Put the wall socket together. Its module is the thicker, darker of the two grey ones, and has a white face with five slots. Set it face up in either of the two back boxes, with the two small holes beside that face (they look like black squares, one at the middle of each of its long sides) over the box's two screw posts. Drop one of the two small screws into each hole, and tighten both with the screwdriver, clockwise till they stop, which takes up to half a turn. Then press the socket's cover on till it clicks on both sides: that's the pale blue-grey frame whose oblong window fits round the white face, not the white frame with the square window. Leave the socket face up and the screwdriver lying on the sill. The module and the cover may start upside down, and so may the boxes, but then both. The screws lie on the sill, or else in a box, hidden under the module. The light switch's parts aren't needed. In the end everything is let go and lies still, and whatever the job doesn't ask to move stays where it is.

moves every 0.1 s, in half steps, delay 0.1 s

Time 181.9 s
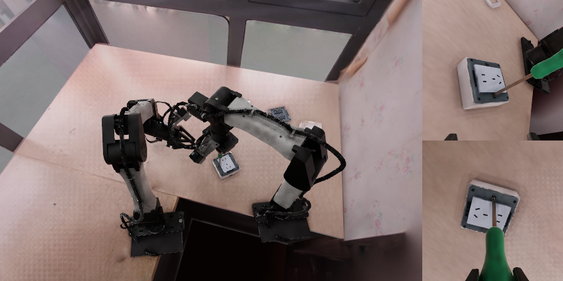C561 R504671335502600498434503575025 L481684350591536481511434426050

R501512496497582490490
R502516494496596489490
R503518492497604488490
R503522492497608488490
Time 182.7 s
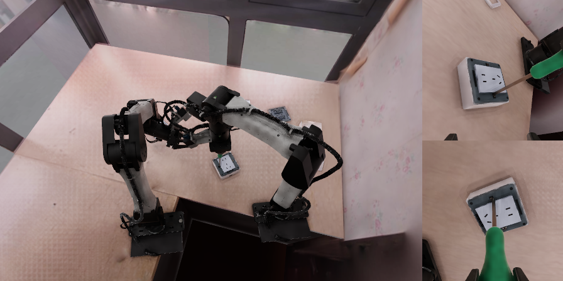C561 R504671336504600497496503600025 L481684350591536481511434426050

R502520494496512492490
R502520494495510494490
R502520494495508494490
R502520494495508494490
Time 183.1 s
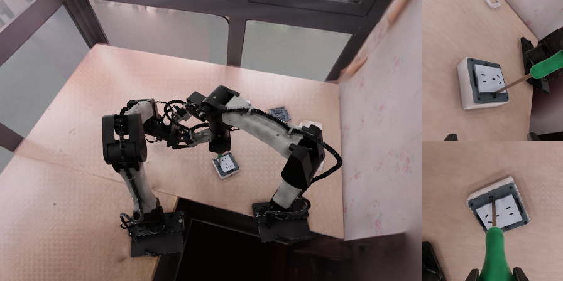C561 R504671336504600497500503600025 L481684350591536481511434426050

R502520494495506494490
R502520494495506494490
R502520494495506494490
R502520494495506494490
R502520494495506494490
R502520491496530492490
R500520487497556490490
R498520486499576489490
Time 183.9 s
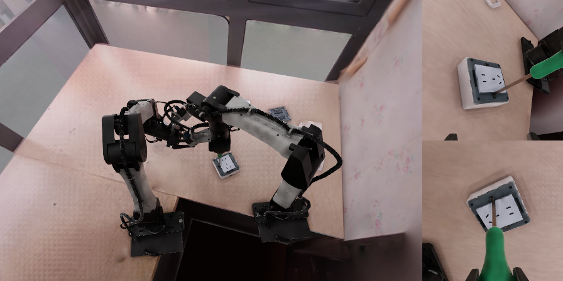C561 R504671336504600497508503600025 L481684350591536481511434426050

R497520485499586489490
R500522487497566490490
R500522490497544490490
R502522491496526492490
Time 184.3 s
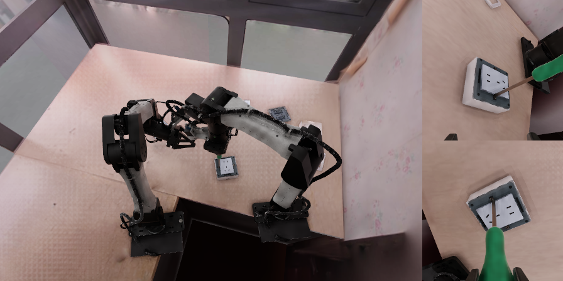C561 R503671335504600497535501594025 L481684350591536481511434426050

R502522491496518492490
R502520491495512494490
R503522492495510494490
R503522492495508494490
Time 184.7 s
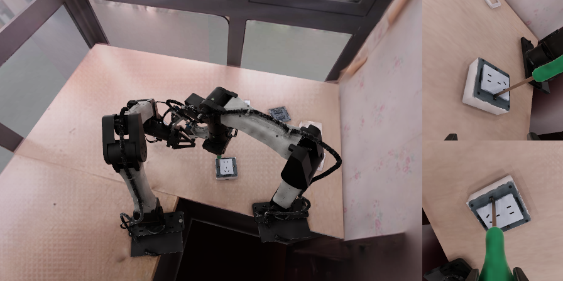C561 R503671335504600497541501591025 L481684350591536481511434426050

R503522492495508494490
R503520492495506494490
R503520492495506494490
R503520492495504494490
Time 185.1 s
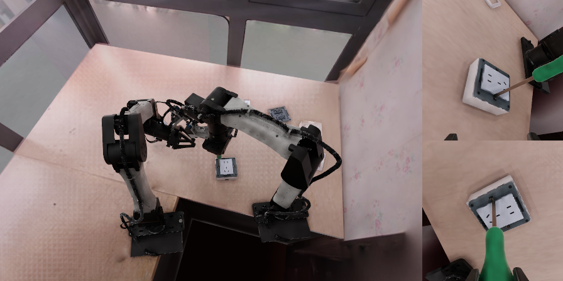C561 R503671335504600497542501591025 L481684350591536481511434426050

R503520492495504494490
R503520492495504494490
R500514497495482496490
R499506502496460499490
R500504500497462500490
R500500500497470500490
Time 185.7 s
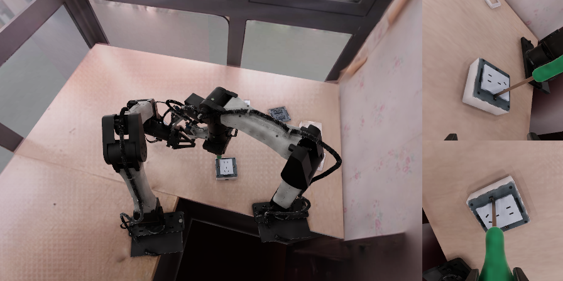C561 R503671335504600497537501593025 L481684350591536481511434426050

R501496498499482502490
R501492498500488503490
R502486497504490505490
R502482497505492506490
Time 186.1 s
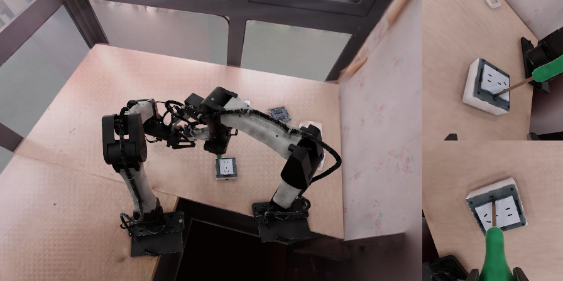C561 R503671335505600497529502596025 L481684350591536481511434426050

R505476496505494509490
R506472495507494511490
R506472495507494511490
R506472495507494511490
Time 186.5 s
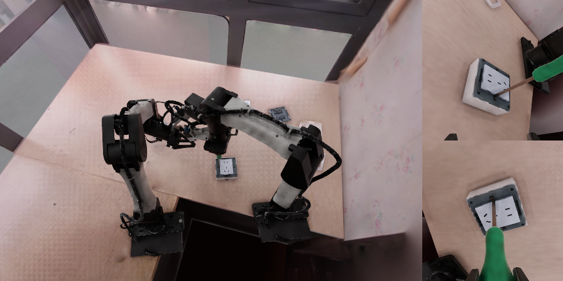C561 R503671335504600497529502596025 L481684350591536481511434426050

R505474496505494509490
R505476496505494509490
R504476495505494509490
R504476495505496509490
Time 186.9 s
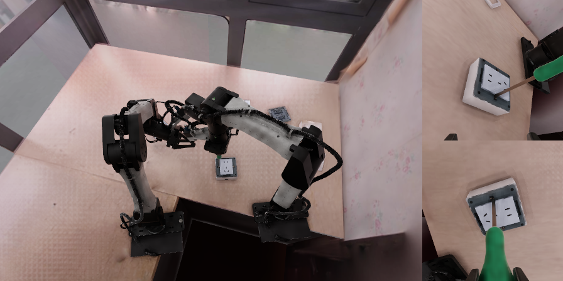C561 R503670335504600498528501596025 L481684350591536481511434426050

R504478495504496508490
R502486497504498505490
R500496497
hold
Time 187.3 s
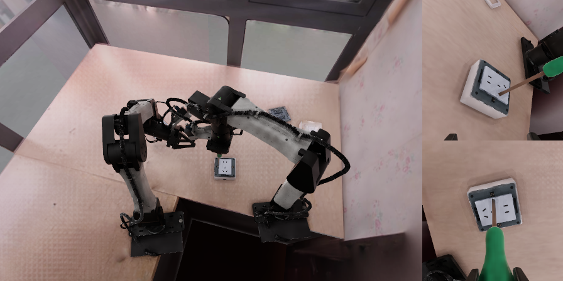C561 R504667334500600501526500596025 L481684350591536481511434426050

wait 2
R504496501502490501490
R508488503502478504490
R524488506502450504490
R538490504502428501490
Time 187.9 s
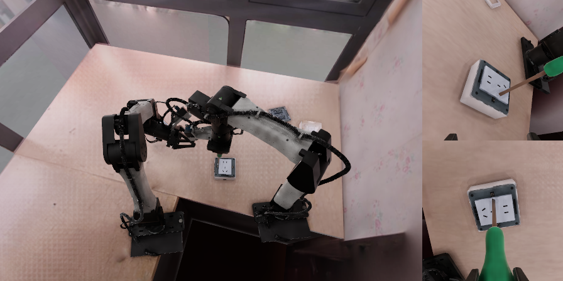C561 R504667334499600501517499599025 L481684350591536481511434426050

R558494507501408498490
R568496507500392497490
R568498507499398494490
R563498503498408493490
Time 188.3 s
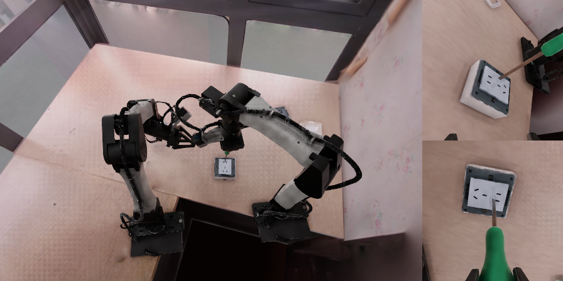C561 R512666336498600502479498598025 L481684350591536481511434426050

R550500498498434493490
R541500496496456495490
R529500495496474495490
R519500495496486495490
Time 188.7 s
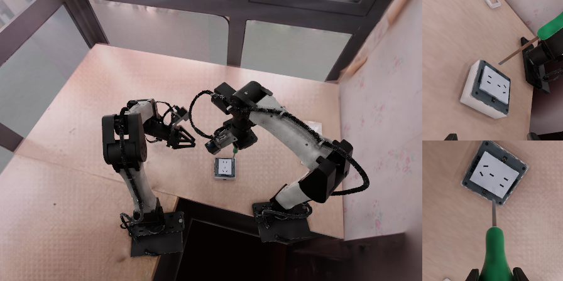C561 R519666337499600502450498587025 L481684350591536481511434426050

R513500493496494495490
R513502493496498495490
R513502493
R513502493
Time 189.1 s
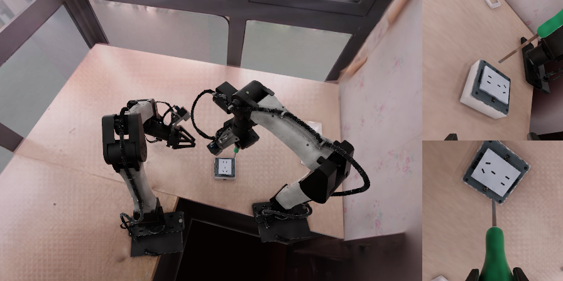C561 R519666337499600502446498584025 L481684350591536481511434426050

R512500491
R509500495
R505500496
hold
